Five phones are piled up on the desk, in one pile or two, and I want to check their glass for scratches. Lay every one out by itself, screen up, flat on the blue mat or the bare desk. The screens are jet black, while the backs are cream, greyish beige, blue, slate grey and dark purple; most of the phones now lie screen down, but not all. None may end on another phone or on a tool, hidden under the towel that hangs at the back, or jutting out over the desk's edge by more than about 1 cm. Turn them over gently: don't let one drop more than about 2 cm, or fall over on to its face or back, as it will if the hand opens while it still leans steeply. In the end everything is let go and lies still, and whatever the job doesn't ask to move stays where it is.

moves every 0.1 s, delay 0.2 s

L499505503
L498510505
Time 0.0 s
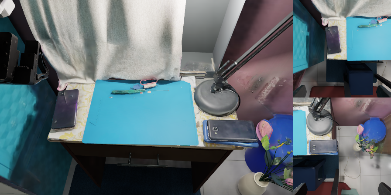C555 R582572305505589546600498493094 L442572314502588547600500495095

L496522512500498500500
L493530517500497500500
L493524516501497500500
L492523520503496500500
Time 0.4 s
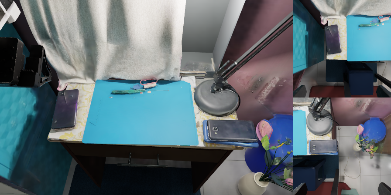C555 R582572305505589546600498493094 L442579316502590544600500496095

L490525523504495501500
L489533525502494500500
L488536527502494500500
L488535529503494500500
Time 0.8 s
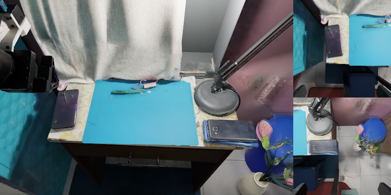C555 R582572305505589546600498493094 L440588321501590545600500498095

L488535528503494501500
L488534529504494501500
L488534529504494501500
L488535528503495501500
